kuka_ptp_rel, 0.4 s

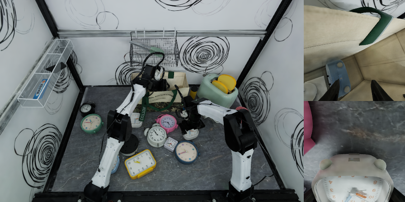R joints 21 119 85 -57 0 2, 355 -159 29, -1 0 -100, 35 -94 0, 90. L joints -23 152 152 -42 24 -21, 588 -17 163, 47 -64 -61, -38 -77 51, 52. Camera -126 74 886, 64 -1 -77, -1 -100 0

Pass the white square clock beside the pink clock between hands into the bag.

R: PTP_REL {A1 0.47, A2 -3.27, A3 8.91, A4 -14.35, A5 -2.99, A6 6.64}
R: GRIP(75.3)
L: PTP_REL {A1 0.93, A2 -5.40, A3 -10.75, A4 9.94, A5 6.08, A6 -11.04}
L: GRIP(52.1)
